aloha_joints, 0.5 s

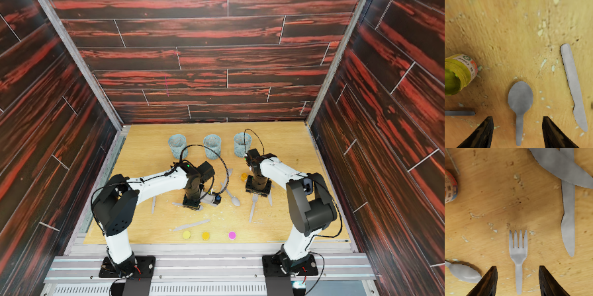R joints 19 99 64 -55 0 37, 279 -208 46, -1 -1 -100, -31 -95 1, 45. L joints -46 108 76 -58 -1 55, 238 63 46, -1 1 -100, -98 18 1, 52. Camera -114 -63 881, 62 1 -78, -1 -100 -1
[-0.799, 1.889, 1.318, -1.006, -0.009, 0.954, 0.57, 0.327, 1.729, 1.109, -0.953, 0.001, 0.648, 0.49]

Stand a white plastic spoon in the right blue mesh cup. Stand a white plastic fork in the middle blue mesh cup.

[-0.800, 1.898, 1.244, -0.920, -0.006, 0.966, 0.57, 0.333, 1.745, 1.039, -0.863, 0.006, 0.648, 0.49]
